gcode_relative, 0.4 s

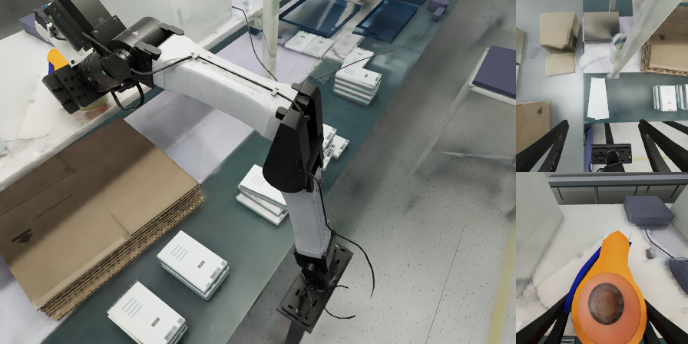R 514 -240 462, 83 0 -55, 0 -100 -1, 84. L 275 357 422, 50 -2 -87, -2 -100 1, 94. Camera -44 -4 834, 35 -53 -77, -82 -57 1

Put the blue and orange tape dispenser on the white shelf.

T1 G91 G1 X0.1 Y0.1 Z0.6 A0.0 B0.0 C0.0 S73.7
T2 G91 G1 X0.0 Y0.0 Z0.0 A0.0 B0.0 C0.0 S94.6
